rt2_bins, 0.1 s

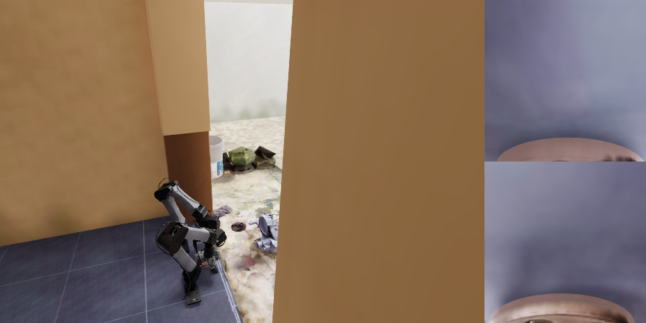R 114 -48 163, -6 32 -94, -99 -13 2, 88. L 115 44 163, -8 -32 -95, 98 -17 -3, 82. Camera -87 -1275 1357, 29 86 -42, 95 -32 0

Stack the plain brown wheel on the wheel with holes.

0 128 127 127 127 128 128 29 128 128 127 129 128 128 41
